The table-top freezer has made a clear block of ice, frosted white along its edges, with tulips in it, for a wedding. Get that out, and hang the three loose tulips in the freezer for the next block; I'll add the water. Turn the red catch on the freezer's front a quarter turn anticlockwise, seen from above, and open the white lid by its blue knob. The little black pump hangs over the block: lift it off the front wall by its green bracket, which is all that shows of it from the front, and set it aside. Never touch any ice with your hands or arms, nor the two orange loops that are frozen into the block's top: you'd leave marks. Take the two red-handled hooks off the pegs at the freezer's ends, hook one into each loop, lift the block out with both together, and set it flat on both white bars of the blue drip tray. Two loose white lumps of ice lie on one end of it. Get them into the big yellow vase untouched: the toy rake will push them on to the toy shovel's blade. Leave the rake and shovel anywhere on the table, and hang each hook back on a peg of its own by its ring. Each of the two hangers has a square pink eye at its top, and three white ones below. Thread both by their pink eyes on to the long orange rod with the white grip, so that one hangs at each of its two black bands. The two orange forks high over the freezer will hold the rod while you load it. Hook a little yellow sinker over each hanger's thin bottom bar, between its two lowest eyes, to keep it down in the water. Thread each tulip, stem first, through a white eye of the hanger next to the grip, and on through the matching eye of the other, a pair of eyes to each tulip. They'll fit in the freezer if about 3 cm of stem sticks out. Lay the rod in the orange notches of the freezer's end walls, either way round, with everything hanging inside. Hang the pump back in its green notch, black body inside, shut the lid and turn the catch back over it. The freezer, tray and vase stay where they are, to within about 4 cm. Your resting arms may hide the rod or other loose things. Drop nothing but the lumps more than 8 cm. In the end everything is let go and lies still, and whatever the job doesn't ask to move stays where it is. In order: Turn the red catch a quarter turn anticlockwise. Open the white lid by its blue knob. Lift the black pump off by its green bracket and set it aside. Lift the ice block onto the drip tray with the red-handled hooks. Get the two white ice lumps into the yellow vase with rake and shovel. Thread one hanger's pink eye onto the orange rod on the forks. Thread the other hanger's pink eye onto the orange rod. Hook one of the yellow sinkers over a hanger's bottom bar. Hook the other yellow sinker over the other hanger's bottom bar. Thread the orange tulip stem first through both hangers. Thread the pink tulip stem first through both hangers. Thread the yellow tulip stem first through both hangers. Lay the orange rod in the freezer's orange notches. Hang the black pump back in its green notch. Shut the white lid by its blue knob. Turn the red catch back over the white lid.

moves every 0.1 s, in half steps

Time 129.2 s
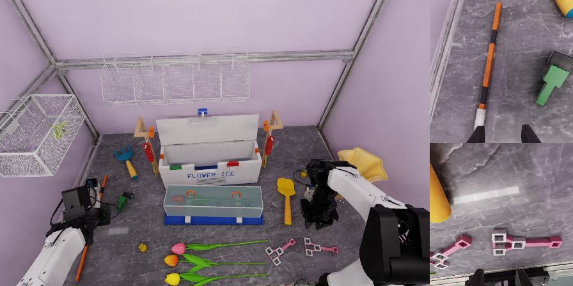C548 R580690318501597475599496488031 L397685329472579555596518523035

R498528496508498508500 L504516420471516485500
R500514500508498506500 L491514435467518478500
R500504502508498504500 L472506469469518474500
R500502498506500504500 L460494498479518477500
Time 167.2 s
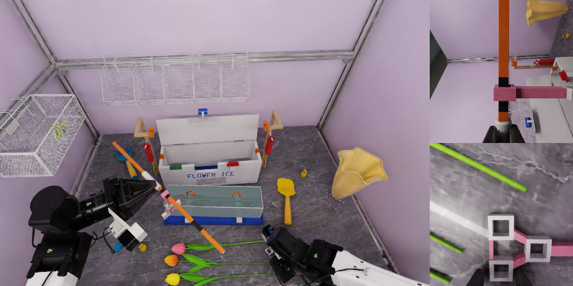C548 R550704295486597521585501552032 L465615314590497543500600508014

L499516484486512499490
L497516490486508499490
L496516496486506499490
L498516500486502499490
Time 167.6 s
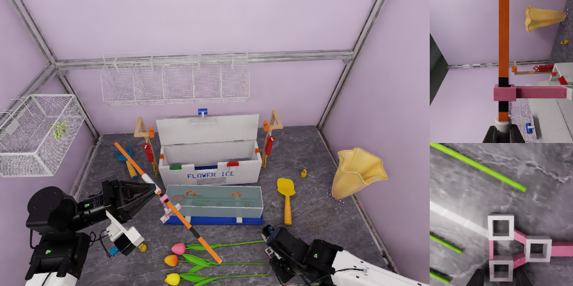C548 R550704295486597521585501552032 L465615312592497539500600508014

L498516504484502499490
L496518506484500497490
L496518506486500497490
L496518506486500499490
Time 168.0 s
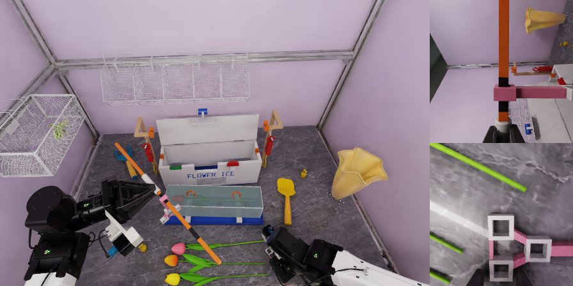C548 R550704295486597521585501552032 L465615312592498539500600506014

L498518506488500499490
L498514506492500500490
L500508504
hold
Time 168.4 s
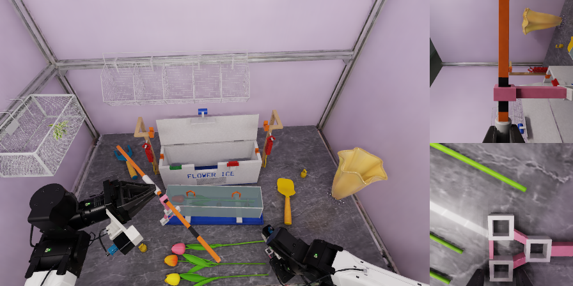C548 R550704295486597521585501552032 L465617313592499539501600501014

hold
hold
R500500500500500500468
R500500500500500498468
R500500500500500500481
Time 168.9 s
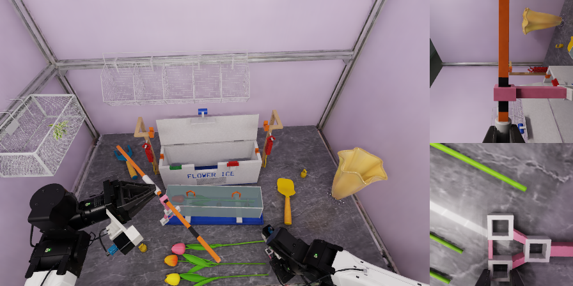C548 R550704295486597521585501552020 L465617313592499539500600501014

R500500502500502500481
R500500502500500500481
hold
hold
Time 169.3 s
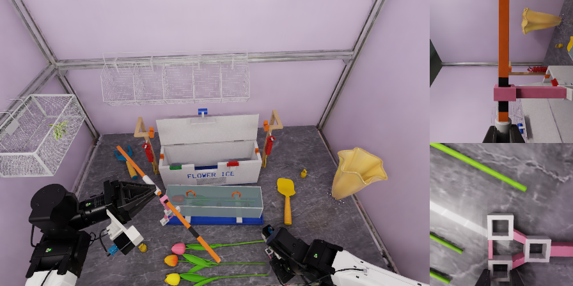C548 R550704295486597521585501552020 L465617313592499539500600501014

R500496500
R500494500
R500470500
R500444500
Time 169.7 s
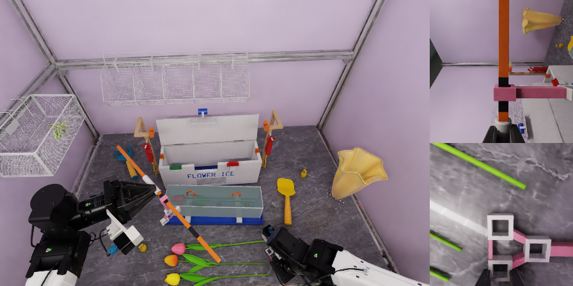C548 R551703294488597520585500552020 L465617313592499539500600502014

R496428504504496500490
R492424508508492500490
R491444512516482499490
R489464513524474495490
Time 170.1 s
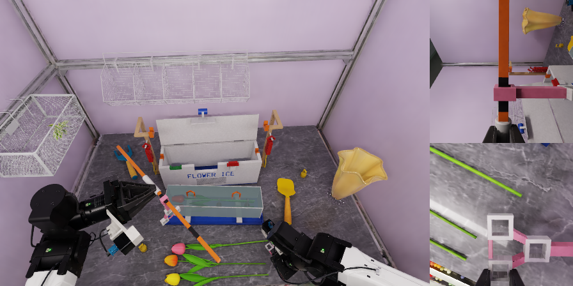C548 R549694295486597522583499556020 L465617313592499539500600502014

R485476519530466496490
R477478527536464496490
R470476533540462498490
R466476534544462500490
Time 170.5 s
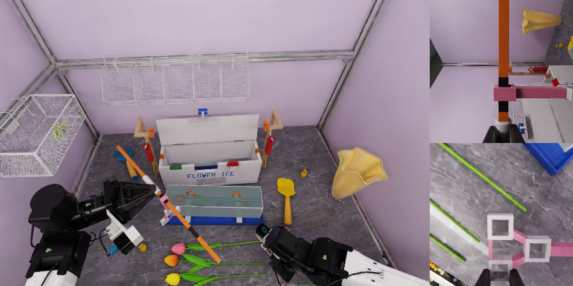C548 R546692297484593532570489570020 L465617313592499539500600502014

R466476534546462500490
R464476532546464500490
R460470530546464500490
R458466530546466502490
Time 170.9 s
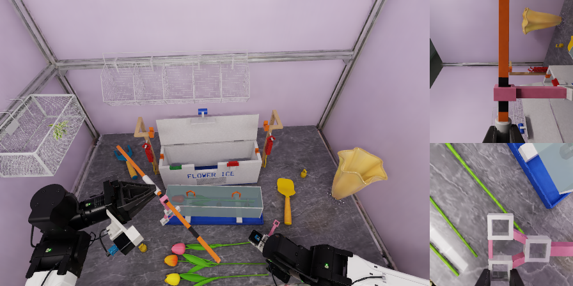C548 R541690299477587544554474580020 L465617313592499539500600502014

R457460526548466504490
R455458524548466504490
R453452520548466504490
R453448518548468504490
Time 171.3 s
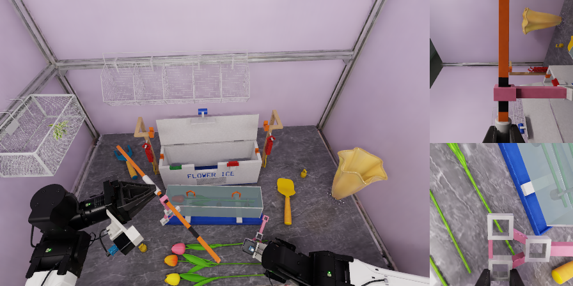C548 R535686301468578554537458583020 L465617313592499539500600502014

R451442512548468506490
R452438508548468506490
R452432504550470508490
R454428500550470508490
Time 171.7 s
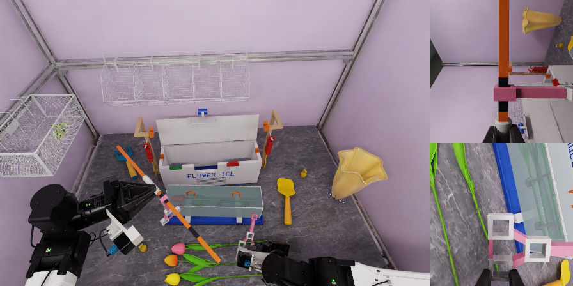C548 R529679300456566561520441579020 L465617313592499539500600502014

R456424496550472510490
R458422494548474510490
R461418488550476510490
R463416484550476510490
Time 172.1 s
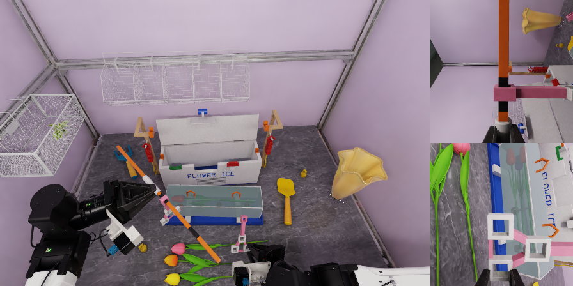C548 R522671296444553564506426567020 L465617313592499539500600502014

R465408480549478512490
R469402478549480516490
R473400473549480516490
R478398467549480518490
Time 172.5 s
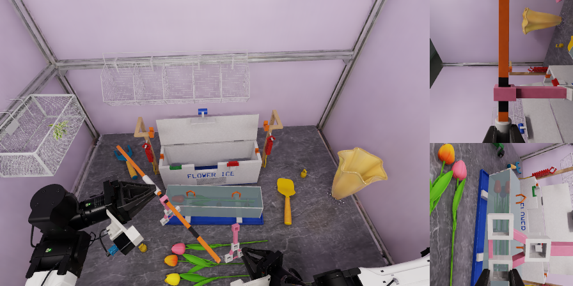C548 R517661290433537564497412548020 L465617313592499539500600502014

R484400461547482518490
R490406457545482518490
R498412454543484516490
R504418450543484516490
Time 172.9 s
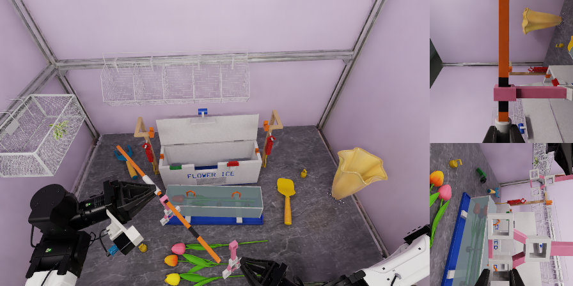C548 R515650281421520558495404526020 L465617313592499539500600502014

R510426452541486514490
R514432457537488514490
R511440475527492513490
R506446490519496513490
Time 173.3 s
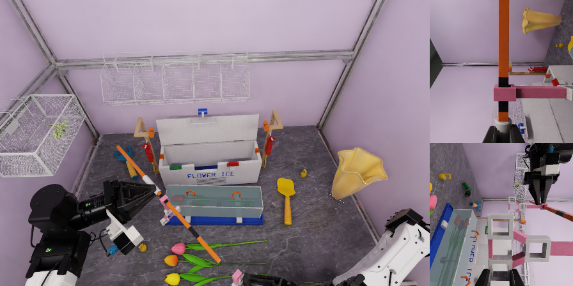C548 R515643273414507551495400505020 L465617313592499539500600502014

R500458508509500512490
R493470514503502512490
R491476516499500512490
R487482513497498512490
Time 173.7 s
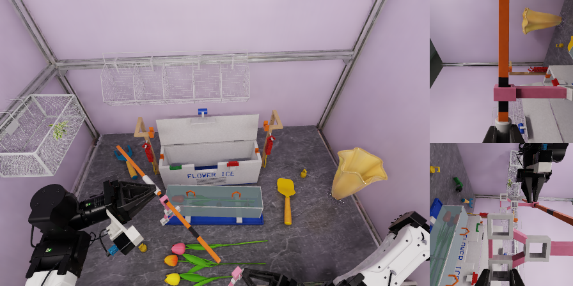C548 R515640275415503553496400499020 L465617313592499539500600502014

R490484505496496510490
R488486503496496510490
R488486503494496510490
R488484505493496512490
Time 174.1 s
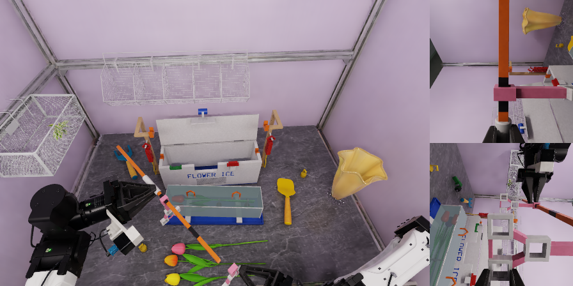C548 R513641277415503553495400499020 L465617313592499539500600502014

R492484502493496512490
R494482498493496514490
R496482498493496512490
R498484498493498512490
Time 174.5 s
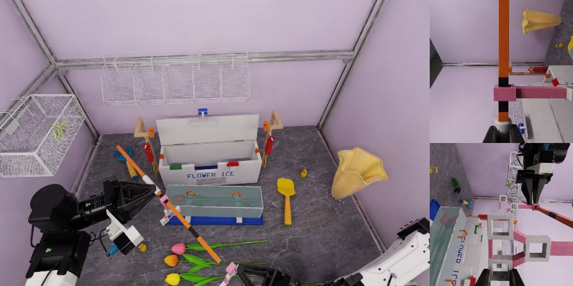C548 R512640277414503552496400499020 L465617313592499539500600502014

R500484500494498510490
R500484500494498510490
R500486500494498510490
R502488500496500510490
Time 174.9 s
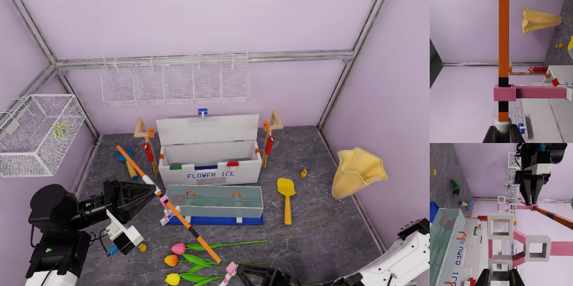C548 R512639277414502551498400500020 L465617313592499539500600502014

R502490500496500508490
R502496500
hold
hold
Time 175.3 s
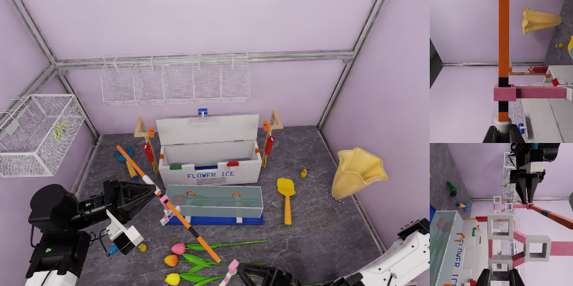C548 R512638277414500551501400502020 L465617313592499539500600502014

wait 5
R498502500
R496504500
R488506497
R484506493
R484506493
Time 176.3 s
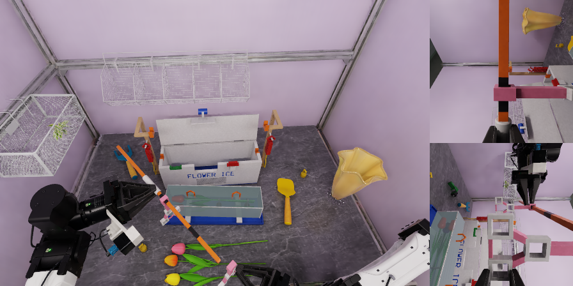C548 R511639276414501551500400501020 L465617313592499539500600502014

R484504495
R484502499500498502490
R484500499
R486500501
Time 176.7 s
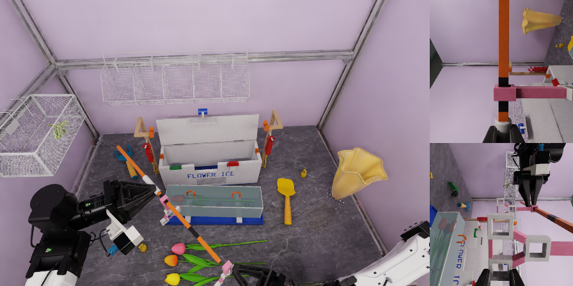C548 R509640277414501552500400501020 L465617313592499539500600502014

R486498501
R490498501
R492498498
R492498494
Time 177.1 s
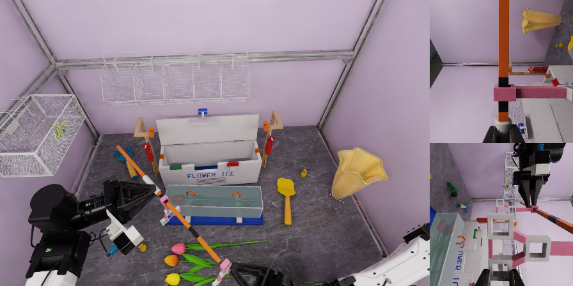C548 R508640277414500552501400502020 L465617313592499539500600502014

R494500494
R494500496
R496498496
R496498498
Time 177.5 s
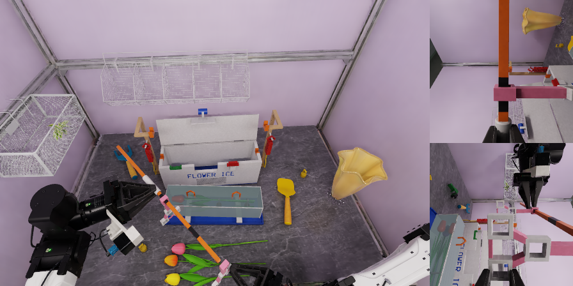C548 R508640277414500551501400502020 L465617313592499539500600502014

hold
hold
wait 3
R500498502
R500498504
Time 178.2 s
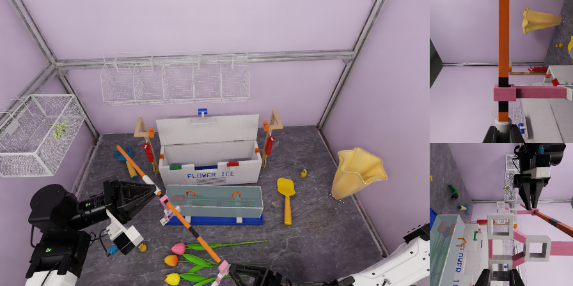C548 R508640277414500551501400502020 L465617313592499539500600502014

R496498506
R494498508
R490498509
R488498509
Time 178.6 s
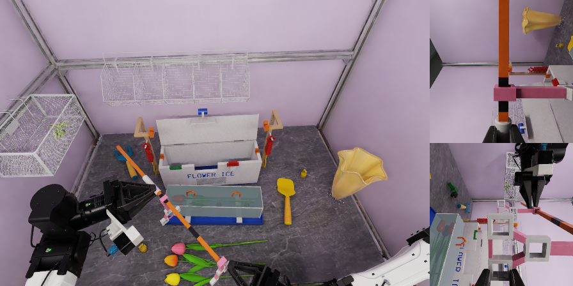C548 R507640279414501551500400501020 L465617313592499539500600502014

R488496507
R488494507
R488494507
R488492507
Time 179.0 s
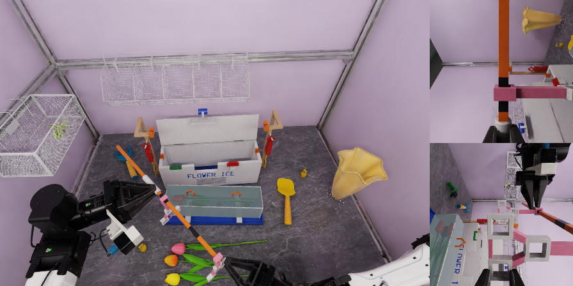C548 R505641281414501551500400501020 L464617313592499539500600502014

R488492507
R486492507
R488492507
R488492507
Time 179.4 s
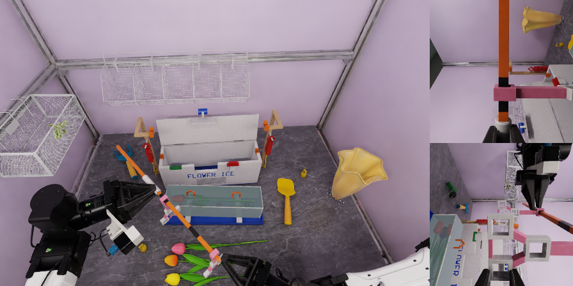C548 R503641282414501551500400501020 L464617313592499539500600502014

R486492507
R488492507
R486492507
R486492507
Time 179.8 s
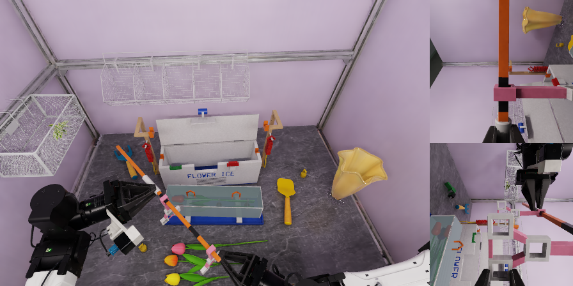C548 R501641284414500551500400501020 L464617313592499539500600502014

R488492507
R488492507
R486494507
R486498507
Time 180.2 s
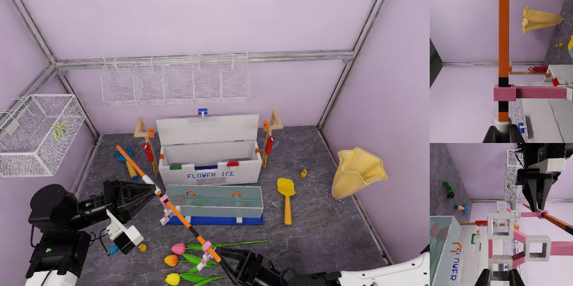C548 R499641286414501551500400501020 L464617313592499539500600502014

R486498507
R486498507
R488498507
R486498509
